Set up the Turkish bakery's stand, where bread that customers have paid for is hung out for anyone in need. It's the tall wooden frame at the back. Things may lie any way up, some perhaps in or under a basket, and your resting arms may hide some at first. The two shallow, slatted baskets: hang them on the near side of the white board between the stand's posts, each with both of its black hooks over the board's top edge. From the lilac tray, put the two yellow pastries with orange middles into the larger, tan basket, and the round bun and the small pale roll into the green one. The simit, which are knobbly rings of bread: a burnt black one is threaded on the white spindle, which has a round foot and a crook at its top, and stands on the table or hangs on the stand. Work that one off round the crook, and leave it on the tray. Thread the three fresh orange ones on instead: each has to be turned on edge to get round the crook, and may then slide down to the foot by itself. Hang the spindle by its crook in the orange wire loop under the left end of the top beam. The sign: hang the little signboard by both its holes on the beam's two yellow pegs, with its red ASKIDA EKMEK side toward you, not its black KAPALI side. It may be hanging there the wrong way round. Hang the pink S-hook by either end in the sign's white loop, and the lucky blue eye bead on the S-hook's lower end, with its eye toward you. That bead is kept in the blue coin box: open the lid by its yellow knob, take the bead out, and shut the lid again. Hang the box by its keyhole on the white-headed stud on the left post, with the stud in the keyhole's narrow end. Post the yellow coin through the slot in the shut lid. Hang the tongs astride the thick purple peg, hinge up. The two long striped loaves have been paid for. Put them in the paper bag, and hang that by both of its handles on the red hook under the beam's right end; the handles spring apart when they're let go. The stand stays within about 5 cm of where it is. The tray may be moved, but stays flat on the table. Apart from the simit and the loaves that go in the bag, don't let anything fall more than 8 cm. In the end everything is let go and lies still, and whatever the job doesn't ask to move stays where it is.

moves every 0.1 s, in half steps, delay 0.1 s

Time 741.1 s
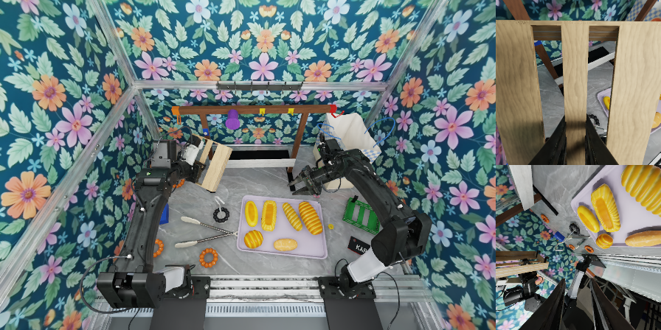C552 R542669348425566495553555435037 L461652364538562569588498453022

R450484476460500521500 L581418489548522487500
R450484476459500521500 L577414491550520486500
R452482475460500519500 L572418490549518489500
R452480475458500520500 L572420488551518488500
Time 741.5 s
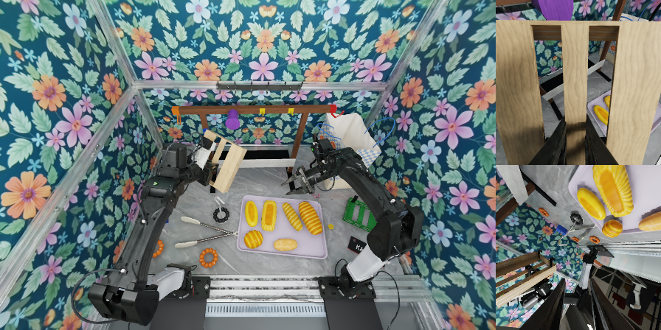C552 R536668347420558487547548426037 L474646360549550571582501442022

R452480473456498520500 L572416488554518485500
R456480474459498517500 L563422488550516486500
R467484477469498514500 L566436490554520485500
R479486479480498510500 L568448491558524484500
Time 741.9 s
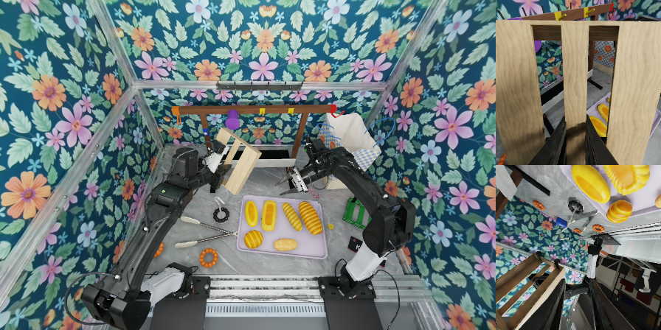C552 R530666345416550479543539418037 L486642357559538571575507434022

R488488481486496509500 L563482495556528484500
R490492482489496506500 L554496500556532484500
R492494482489494506500 L542488499554530485500
R492494482489494506500 L539490498554534485500
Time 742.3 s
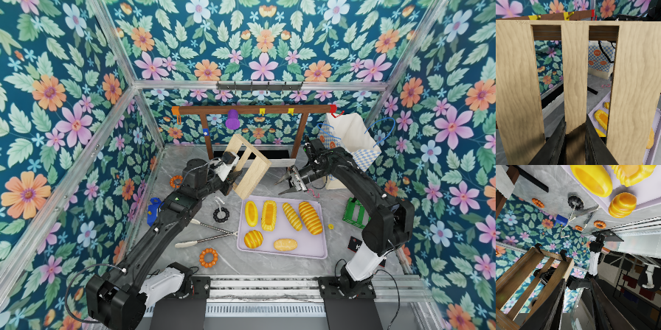C552 R529665345415548478542537417037 L495651357568529567567512427022

R493496483490496503500 L538494501555534487500
R496498487492496502500 L535504499551534488500
R499500490 L527490493547528489500
R501502496 L524478490547526489500
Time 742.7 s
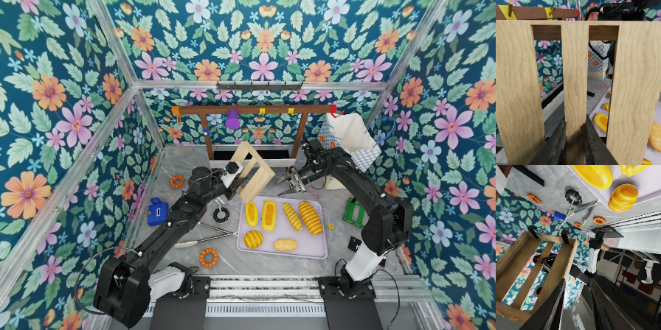C552 R528664344414545475542535416037 L499661358577521560558516420022

L521468487546524487500
L520476490543524489500
L515484489537520492500
L511480488536518493500
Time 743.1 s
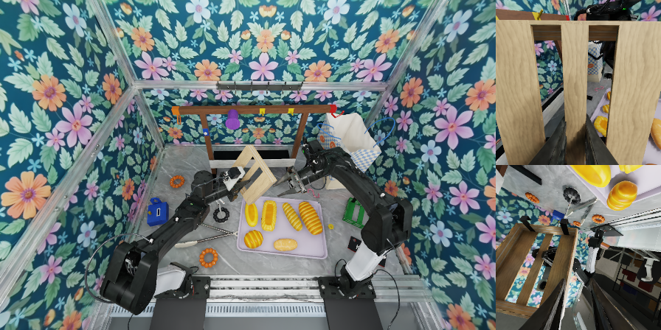C552 R528664343414544474543533416037 L502665359583515554551521417022

L508474487534516494500
L508474487531514492500
L507480487529512493500
L506486486527512493500
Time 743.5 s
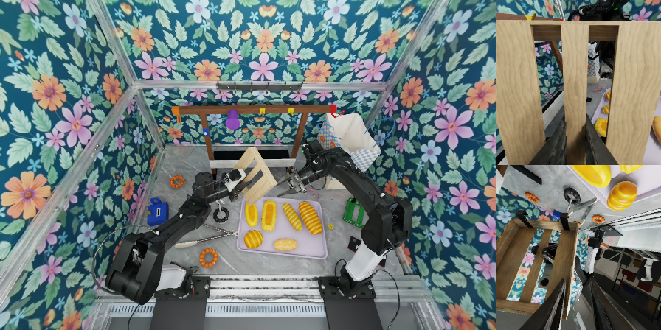C552 R528664343414544474543534416037 L504667359586511551547525415022

L506486486528512495500
L502478487526510496500
L500472487525508494500
L498470486523506495500
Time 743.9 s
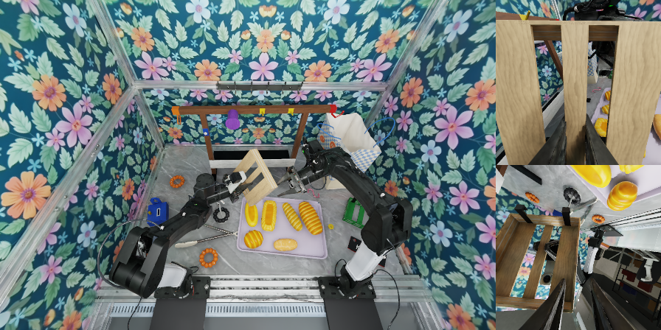C552 R528664343414544474543534416037 L505669359587510548544526414022

L498472486522506495500
L498476486520504496500
L498476488520504496500
L499476490518504497500
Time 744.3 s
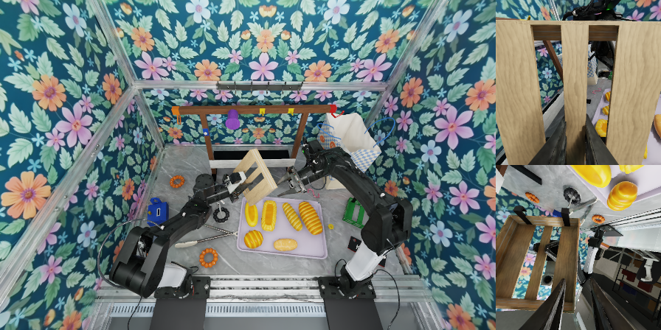C552 R528664343414544474543534416037 L505668358588508547544528415022

L500472492518504497500
L498476494513502496500
L499484496508500498500
L499490498
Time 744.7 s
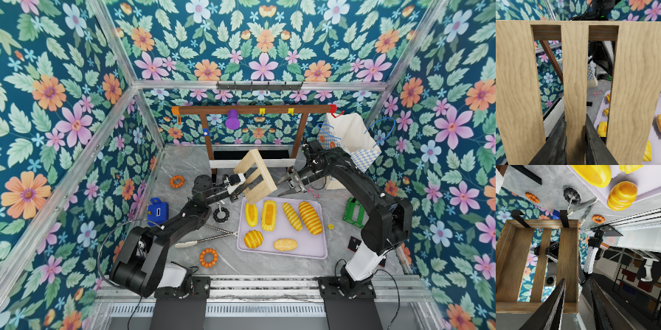C552 R528664343414544474543534416037 L505666357589504546543533416022

L499492498
hold
hold
L501504502
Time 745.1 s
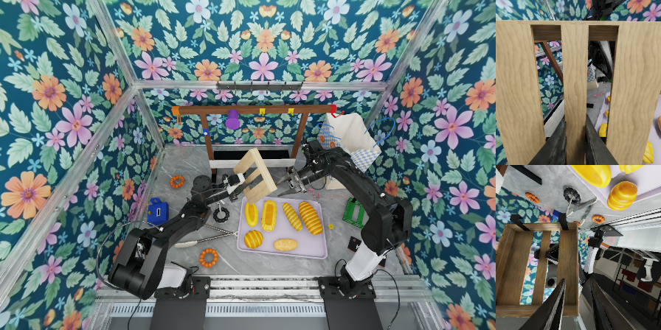C552 R528664343414544474543534416037 L505665357589502546543535416022

L501504502
L501504502
L501504502
L501504502
L501504502
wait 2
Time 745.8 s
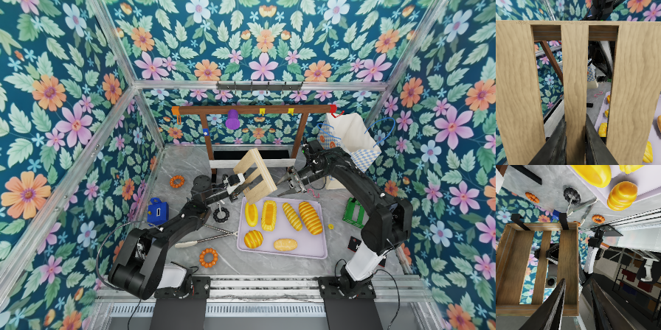C552 R528664343414544474543534416037 L505665357589503546543534416022

hold
hold
hold
R479512494503498497500
R462520491505496496500
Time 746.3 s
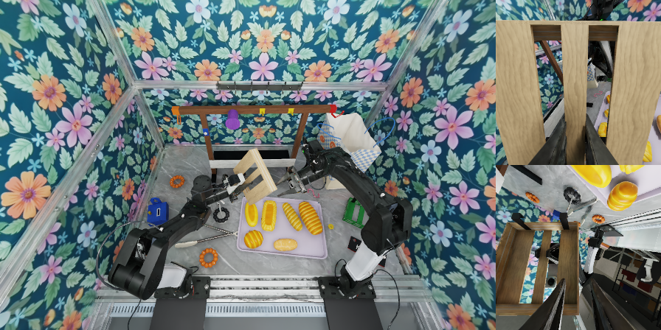C552 R528664343414544474543534416037 L505665357589503546543534416022

R454526487505496494500
R457522490
R468518498
R472514498
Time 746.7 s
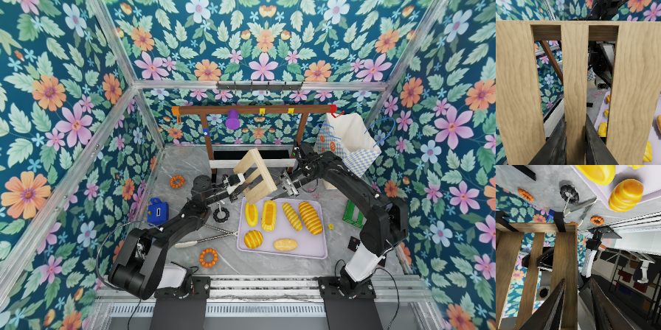C552 R521668341416546471547534419037 L505665357589503546543534416022

R481508500
R483504499
R485500498
R486500494
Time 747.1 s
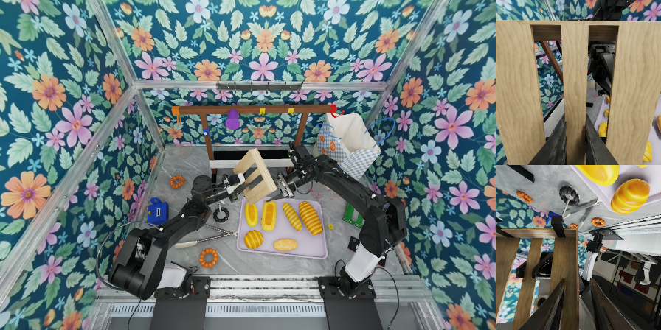C552 R518671341416547472546534418037 L505665357589503546543534416022

R485500492
R485500492
R490496495
R495492497504502501495
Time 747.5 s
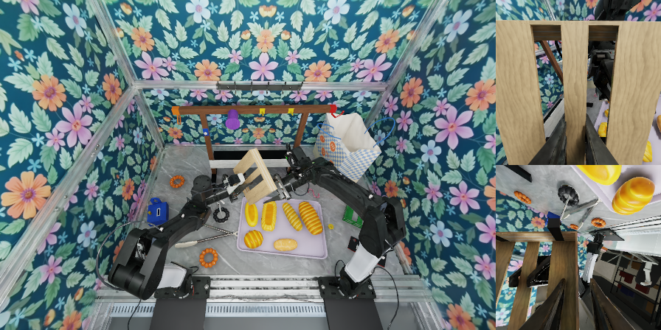C552 R515673340416547472546533418037 L505665357589503546543534416022

R499488498504502501495
R501488497504500501490
R501488496504500501490
R501488496504500501490
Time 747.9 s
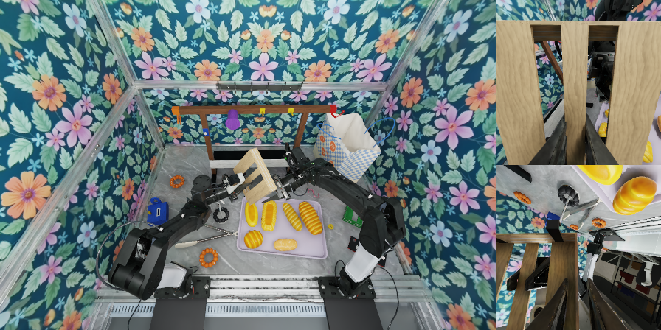C552 R515673340416547472546533418027 L505665357589503546543534416022

R501488496504500501490
R501488497505500503490
R501488497505500503492
R501492497503500501494
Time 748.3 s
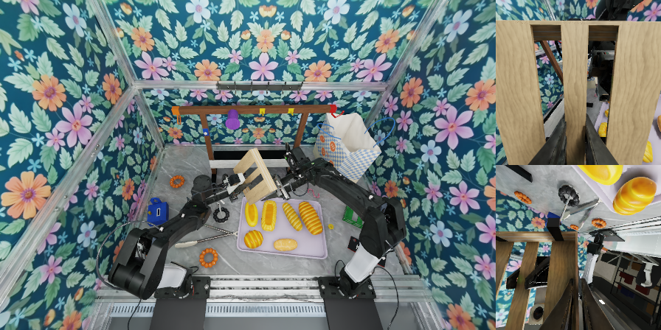C552 R515672340416548472546534418012 L505665357589503546543534416022

R500496500503500501495
R498502501500500500495
hold
hold
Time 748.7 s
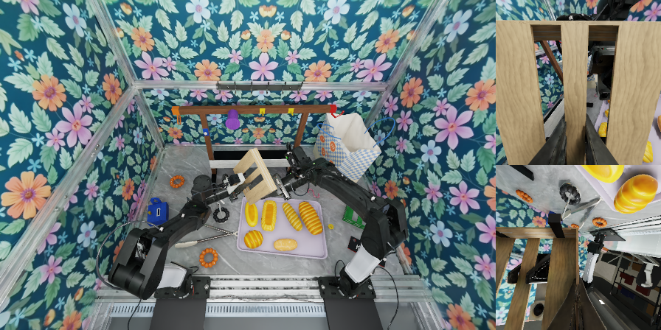C552 R515671340416547473546534418004 L505665357588503547543534416022

hold
R500502500503500501505
hold
hold
hold
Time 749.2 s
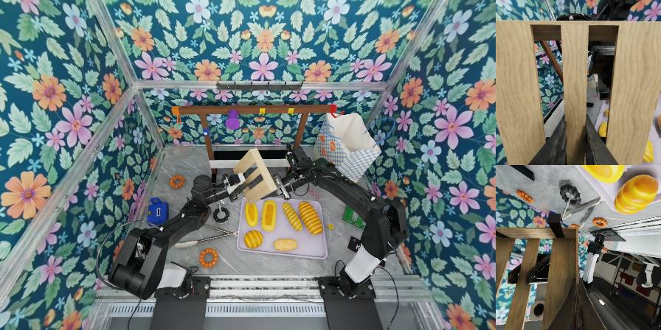C552 R515672340416547473545535418004 L505665357588503547543535416022

L500500500499500498514
L500500500499500498509
L500500500500500500505
R499494503 L500504500
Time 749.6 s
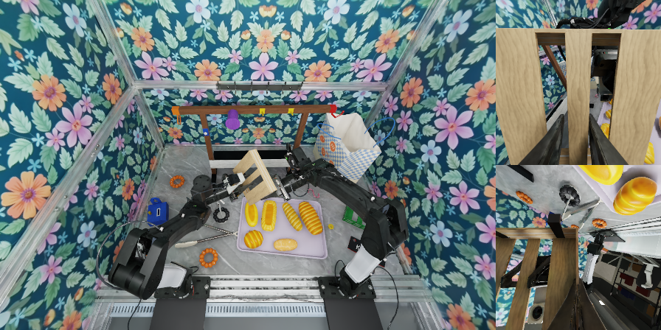C552 R515672339416548473546535418004 L505664357588502547543535417032

R499494503 L500506500
R499494503 L499508498
R500494500 L499508498
R500494500 L477508486
R500494500 L457508478
R500496500 L446508469
R500496500 L459508471
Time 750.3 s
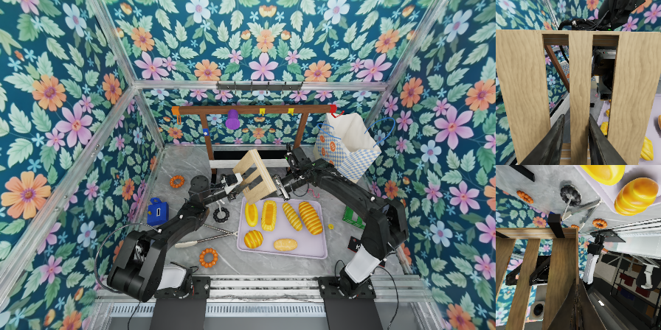C552 R515672340416548474546536418004 L501664356588502547544535417032

R501496497 L469510474
R501496497 L476518472494506502500
R501496497 L473520473492506502500
R501496497 L476516472492506502500
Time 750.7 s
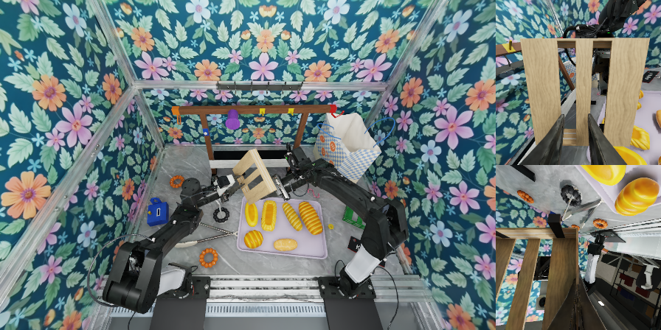C552 R515672340416548474546536418004 L495663354587501549545536419031

L481516474492506502500
L483520474492506502500
L484522476492504500500
L484522476492504500500
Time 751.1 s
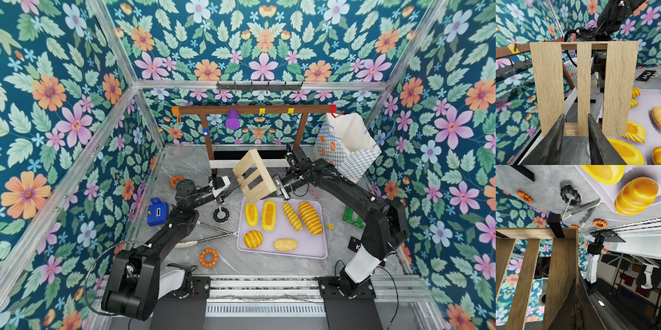C552 R515672340416548474546535418004 L492662352588501548544537418031

L487520479492504500500
L492516482492504500500
L495518485492504500500
L498520486492504500500
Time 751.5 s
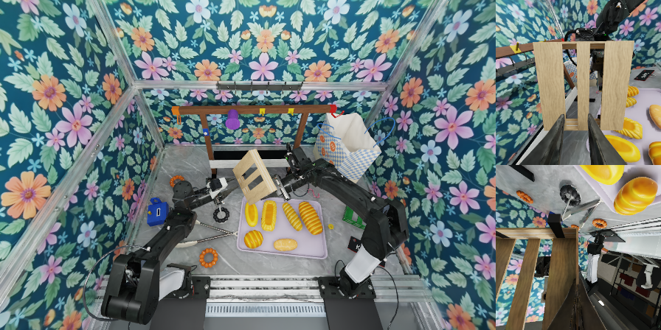C552 R515672339416548474546535418004 L490662351588501548544537418031

L498520488492502500500
L498520488492502500500
L498520488492502500500
L499514490494502502500
